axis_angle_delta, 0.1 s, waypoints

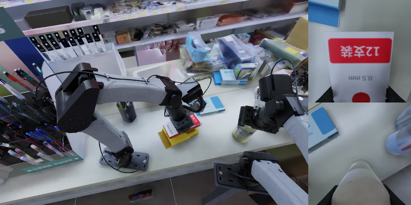R 169 -239 120, 42 -7 -91, -17 -98 0, 64. L 160 10 68, 13 -22 -97, -84 -55 1, 65. Camera -180 19 630, 61 18 -77, 17 -98 -9

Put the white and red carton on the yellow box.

right position: 0.0 0.0 0.0; rotation: 0.65 0.76 -0.07 0.2; gripper: 5.0
left position: -0.4 0.4 -1.4; rotation: 0.90 0.35 0.25 0.9; gripper: 5.0
